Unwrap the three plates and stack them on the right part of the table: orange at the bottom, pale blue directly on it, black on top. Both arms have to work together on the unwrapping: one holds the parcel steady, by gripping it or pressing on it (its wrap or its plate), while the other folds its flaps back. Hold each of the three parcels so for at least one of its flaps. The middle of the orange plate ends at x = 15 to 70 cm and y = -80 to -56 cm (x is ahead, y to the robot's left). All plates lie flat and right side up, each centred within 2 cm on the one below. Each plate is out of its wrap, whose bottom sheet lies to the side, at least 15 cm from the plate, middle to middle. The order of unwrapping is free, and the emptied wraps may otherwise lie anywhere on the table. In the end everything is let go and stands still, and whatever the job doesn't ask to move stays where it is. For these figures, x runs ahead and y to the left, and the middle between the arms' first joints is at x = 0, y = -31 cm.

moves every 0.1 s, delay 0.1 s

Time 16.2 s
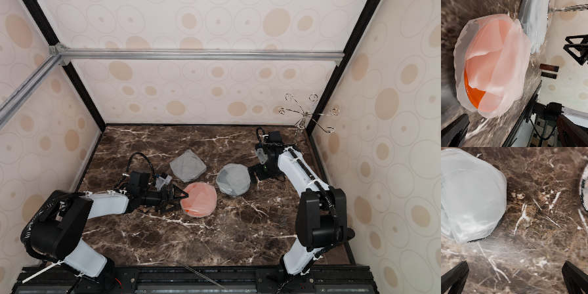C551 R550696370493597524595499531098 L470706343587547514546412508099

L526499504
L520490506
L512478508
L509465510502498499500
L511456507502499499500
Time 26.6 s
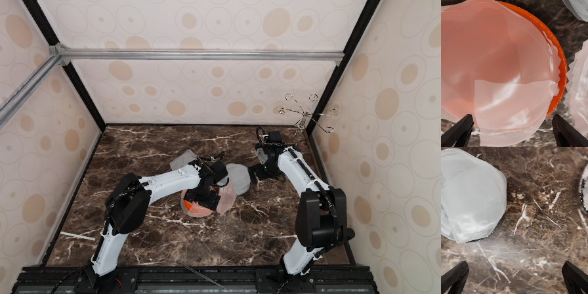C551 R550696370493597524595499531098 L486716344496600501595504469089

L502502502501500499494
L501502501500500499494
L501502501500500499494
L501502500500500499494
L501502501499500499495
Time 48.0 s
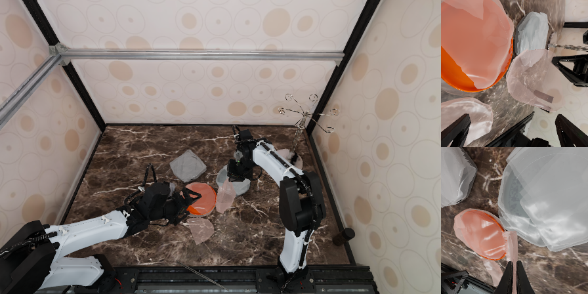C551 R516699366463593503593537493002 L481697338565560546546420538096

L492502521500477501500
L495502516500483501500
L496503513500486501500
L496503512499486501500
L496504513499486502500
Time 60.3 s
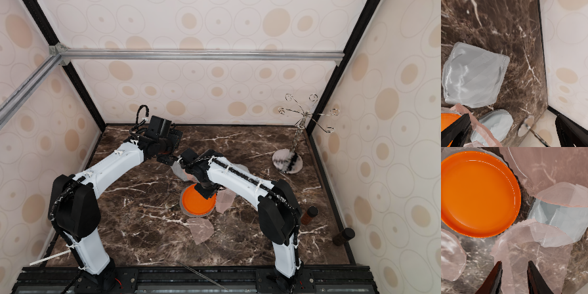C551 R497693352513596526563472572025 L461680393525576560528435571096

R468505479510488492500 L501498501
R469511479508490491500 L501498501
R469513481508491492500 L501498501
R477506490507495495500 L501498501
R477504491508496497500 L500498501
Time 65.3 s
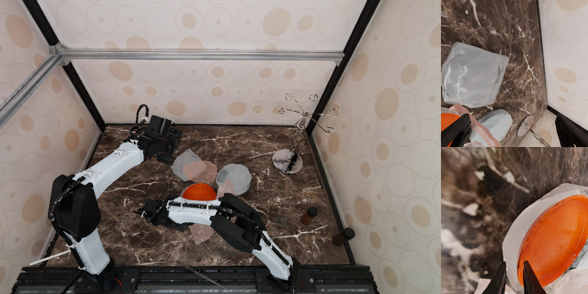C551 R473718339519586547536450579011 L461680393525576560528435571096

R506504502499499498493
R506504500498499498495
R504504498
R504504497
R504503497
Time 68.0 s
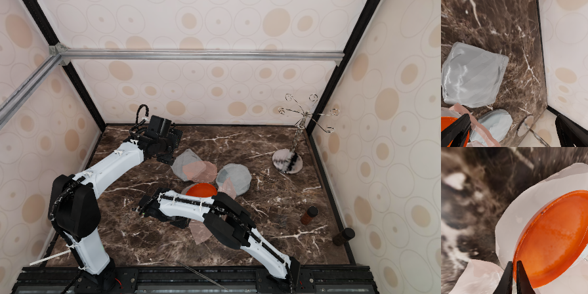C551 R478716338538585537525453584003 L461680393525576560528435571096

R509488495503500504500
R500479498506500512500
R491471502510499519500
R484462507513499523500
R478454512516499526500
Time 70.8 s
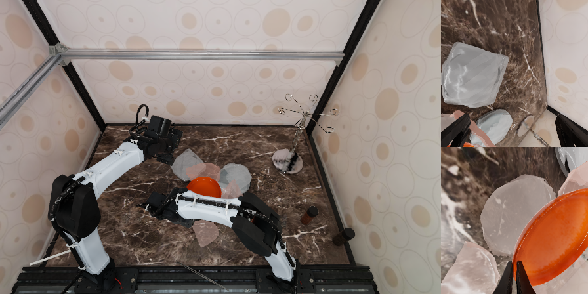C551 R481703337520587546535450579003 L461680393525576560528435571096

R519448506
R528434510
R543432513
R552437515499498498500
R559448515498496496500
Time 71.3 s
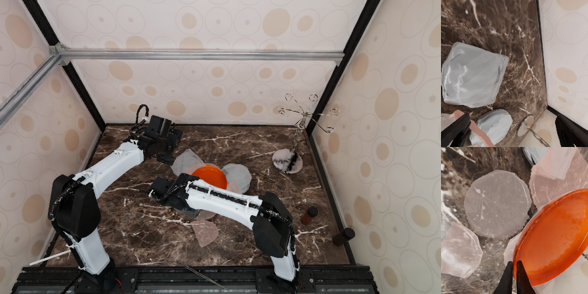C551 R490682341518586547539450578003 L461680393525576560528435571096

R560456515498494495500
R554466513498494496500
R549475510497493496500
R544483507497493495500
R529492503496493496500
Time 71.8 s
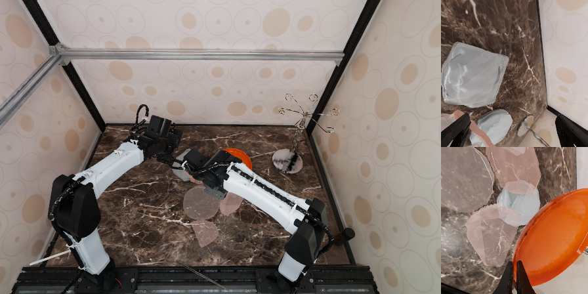C551 R509667348519585548538448577003 L461680393525576560528435571096

R528493503496493497500
R531493505497493498500
R537490506497494499500
R528491506498495500500
R526492506499494501500
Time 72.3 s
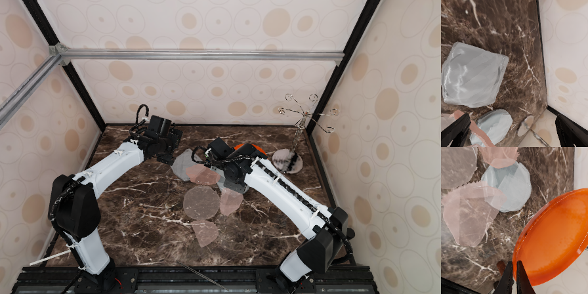C551 R524663351521586547535449578003 L461680393525576560528435571096

R528495506498493500500
R534496507498492500500
R525495506499493501500
R524497505500492501500
R526501506500491501500
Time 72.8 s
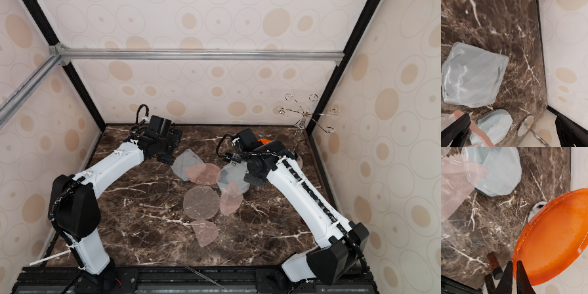C551 R538660353521586546533449579003 L461680393525576560528435571096

R534503507500492501500
R524500507501493502500
R520505506501491502500
R520512505501490502500
R528519503501490502500
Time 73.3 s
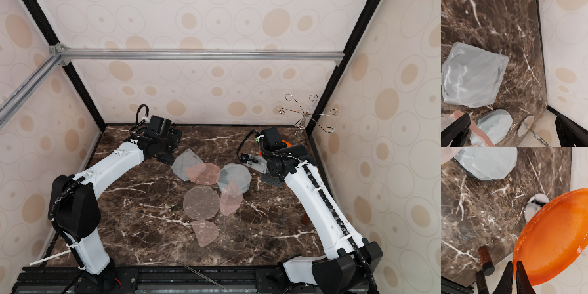C551 R552661353520587546531450581003 L461680393525576560528435571096

R519511505502492502500
R510514505504490502500
R505522504504490503500
R510534499503491503500
R507522502504493502500
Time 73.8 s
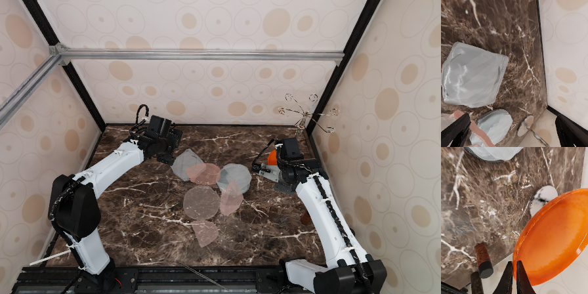C551 R563673350519588543528453584003 L461680393525576560528435571096

R501521505505492502500
R497524507506492503500
R497535502505493503500
R497525504505494503500
R495524507506495503500
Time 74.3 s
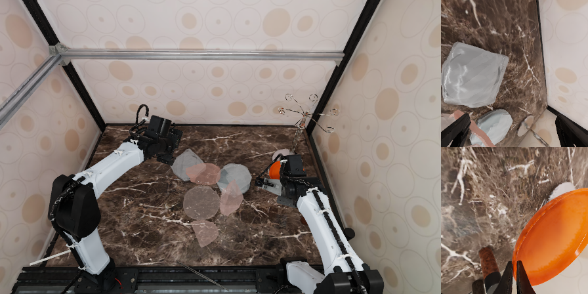C551 R565685346518589543525454585003 L461680393525576560528435571096

R495525509507495503500
R495535506506496503500
R495525506505496502500
R495521510506496502500
R494517513508497503500
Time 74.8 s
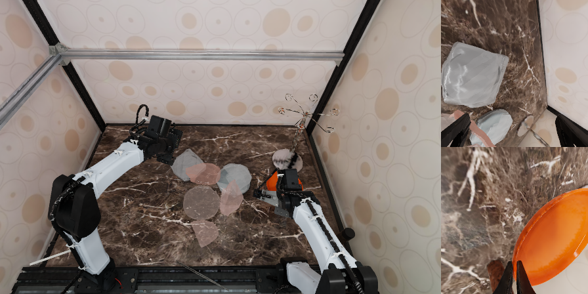C551 R565699344517589543523454586003 L461680393525576560528435571096

R494521510506497503500
R494520508505497502500
R495515510505497502500
R495512510504497502500
R495510510504497502500
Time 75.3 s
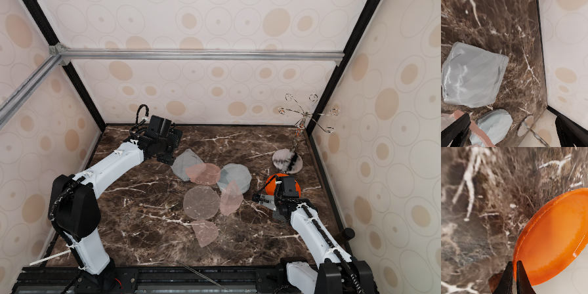C551 R565706344517587546523451584003 L461680393525576560528435571096

R495510509503497503500
R496510507503497502500
R496510506502497502500
R495510506502497502500
R495508506502497502500
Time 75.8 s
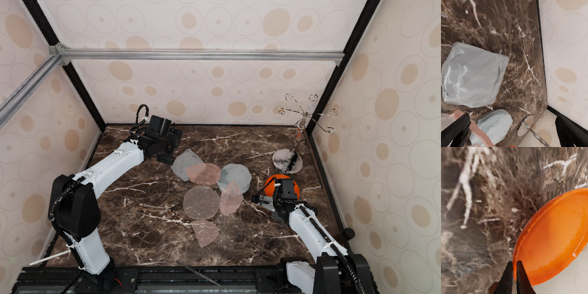C551 R565710345517587547524450584003 L461680393525576560528435571096

R496506505502497502500
R496503505502497502500
R496502505502497502500
R496502504502497502500
R496502504501497502500
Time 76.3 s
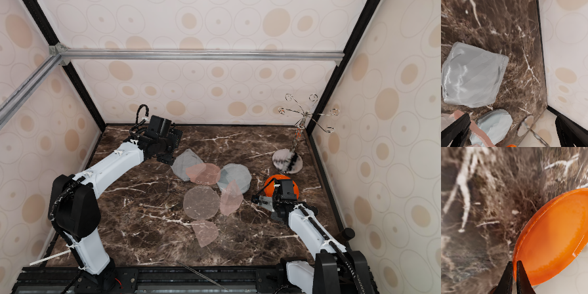C551 R565711345517586548524450583003 L461680393525576560528435571096

R496503503501497502500
R496502502500497502500
R498501501
hold
hold
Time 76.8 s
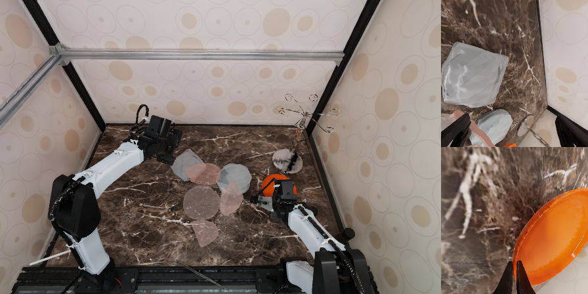C551 R564712346513586549521449584003 L461680393525576560528435571096

hold
hold
R502506499
R503510498
R503511497
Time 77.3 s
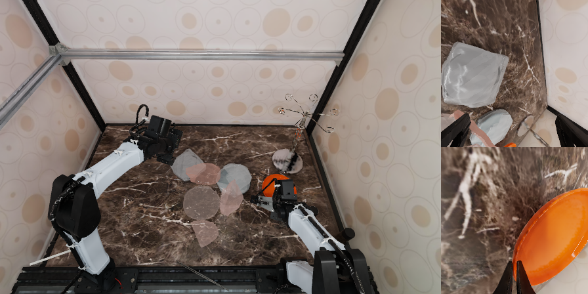C551 R564713346513586549522450584003 L461680393525576560528435571096

R502510499
R501507502
R500507503
R500506503
R500506503
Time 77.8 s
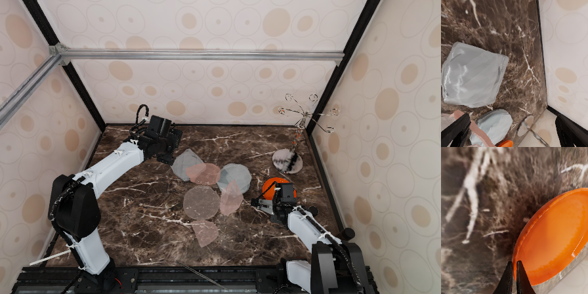C551 R565717345513587548522451584003 L461680393525576560528435571096

R500506502
R500505502
R500503501
hold
hold
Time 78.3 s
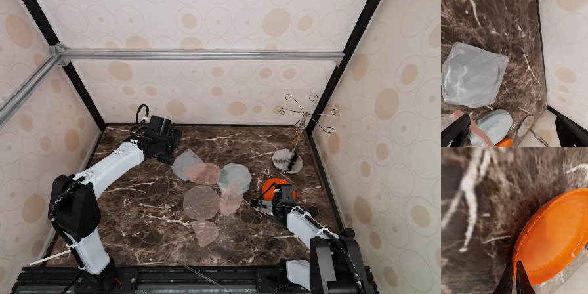C551 R565719346513586549522450584003 L461680393525576560528435571096

hold
hold
R500501499500501500514
R500501499500501500510
R500501499500500500506
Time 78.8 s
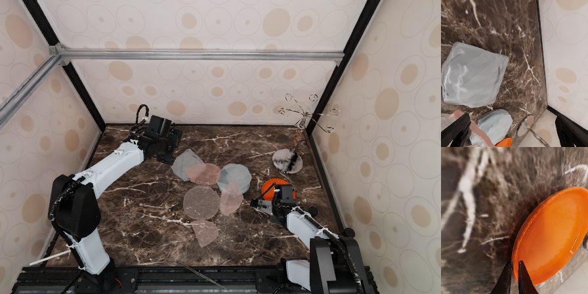C551 R565719346513586549522449583014 L461680393525576560528435571096

R500502498
R500501498
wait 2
R500498499
R499496497
R499493496
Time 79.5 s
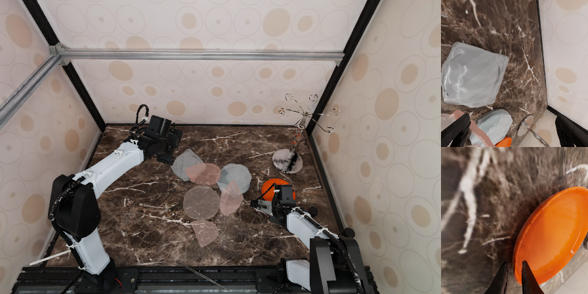C551 R565719346513586549522449583013 L461680393525576560528435571096

R498486492
R498481489
R497473485
R495468482
R497475487
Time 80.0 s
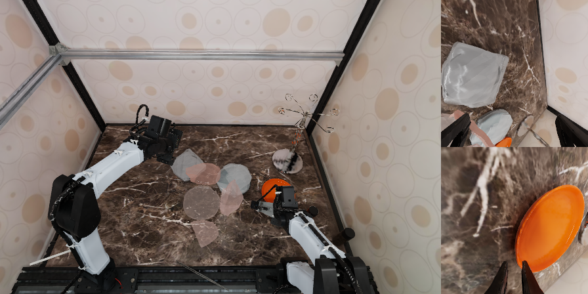C551 R563712342512585551521448583013 L461680393525576560528435571096

R499485491498502499500
R502496493496503499500
R501497497497502499500
R501495501
R501493503
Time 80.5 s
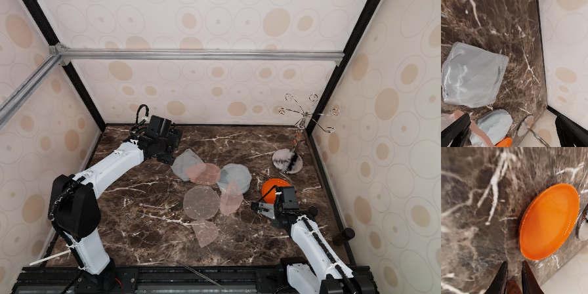C551 R563710338513587548521450584013 L461680393525576560528435571096

R500493504
R500496502
hold
hold
hold
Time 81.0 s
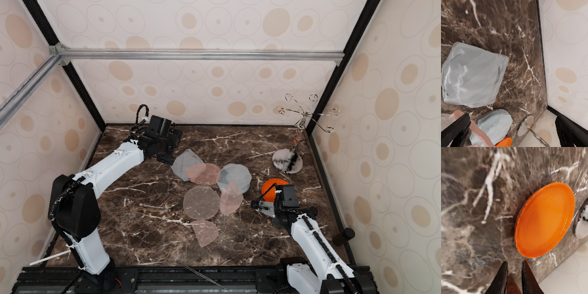C551 R563709339513586549522450584013 L461680393525576560528435571096

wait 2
L503500499505507501495
L506500497509514502495
L508499496513520503494
L509492496516523503494
L510482500520524502494
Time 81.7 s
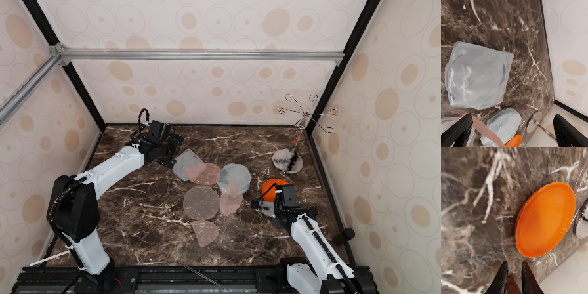C551 R563709339513586548522450584013 L462685391530575559538434565090

L510479501522525502494
L510481501522526502494
L511483499521526502494
L511483499521526502494
L512482498522526502494
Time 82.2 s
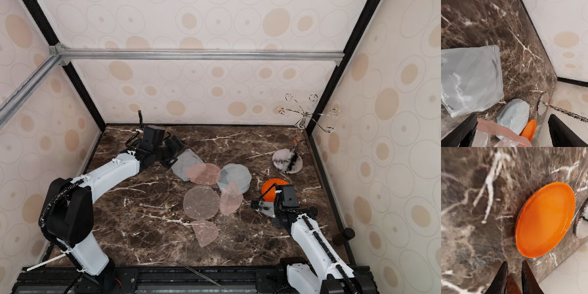C551 R563709339513586548522450584013 L465684390545566560555427540080

L512482497522526502494
L512482496522526502494
L511482496522527503494
L511483495522527503494
L511485494522527503494
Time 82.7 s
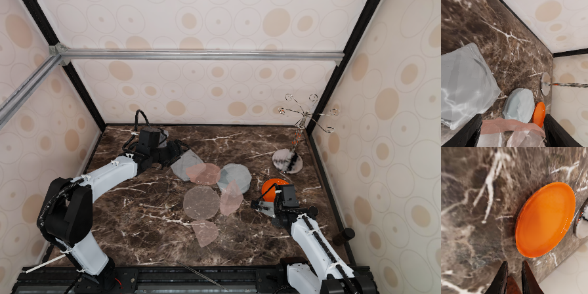C551 R563709339513586548522450584013 L468683389560557556565424508070

L511490493521527503494
L511494493520527503494
L511498493519527503494
L511501493518527503494
L512498494519527503494
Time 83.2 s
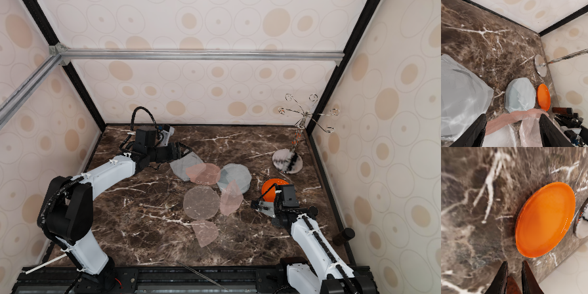C551 R563709339513586548522450584013 L471681387574549546565429473060

L512493495520527502494
L511491495520527502494
L510494493519527502495
L509497491518527503500
L509500490517527503500
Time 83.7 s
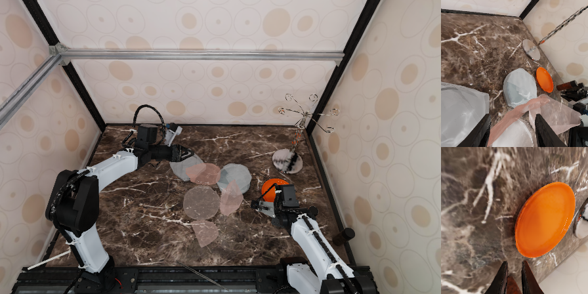C551 R563709339513586549522450584013 L475681386584544532554440441051

L508500489516527503500
L508501488516527503500
L507502487515527503500
L507504486515527503500
L506505485514527503500
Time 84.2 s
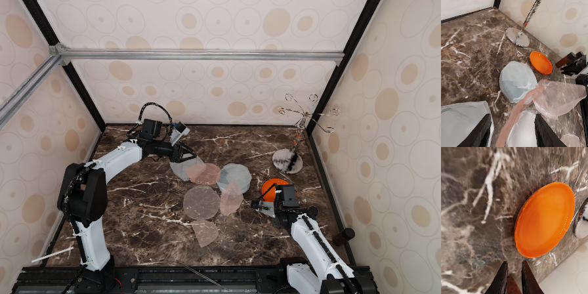C551 R563708339513586549522450583013 L478681385588545515536458417050

L506506484513527503500
L507507483513527502500
L505506483508521501500
L504507482506518500500
L504507482505517500500
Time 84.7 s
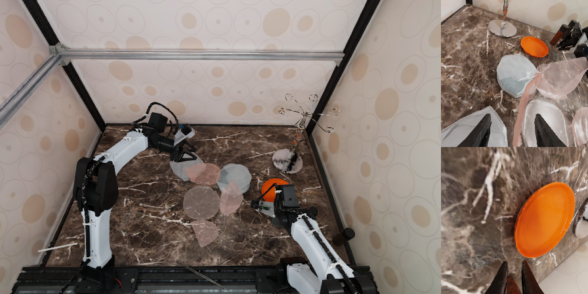C551 R563708339513586549522450583013 L479683384587549500514476404050

L507507485506518500500
L506505487503514499500
L505504487500510498500
L503502487498506498500
L503500490497504497500
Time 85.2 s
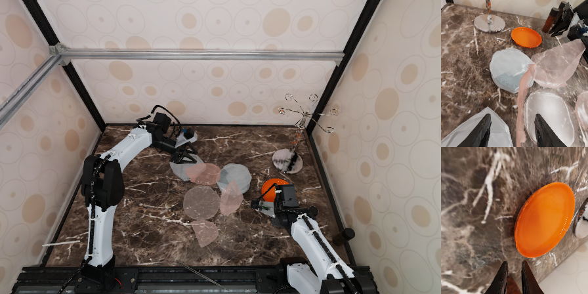C551 R563708339513586549522450583013 L480685382585552491500483401050

L504499492497503497500
L504499493497503497500
L504499494497502497500
L503499496498501498500
L502499498
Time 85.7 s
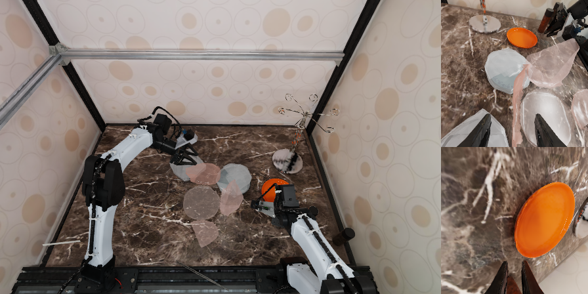C551 R563708339513586549522450583013 L481685381586550488497482402050

L500499499
hold
hold
hold
L508506498499500500495
L515510497499500500495
